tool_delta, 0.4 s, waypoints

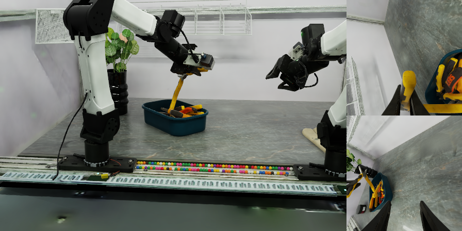R 329 219 1145, -43 48 77, 79 61 6, 50. L 85 196 1204, 64 57 52, -38 82 -43, 14. Camera 394, 0 28 96, 100 0 0

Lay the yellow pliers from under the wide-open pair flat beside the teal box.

R489441493532486530499 L540456500534531517486
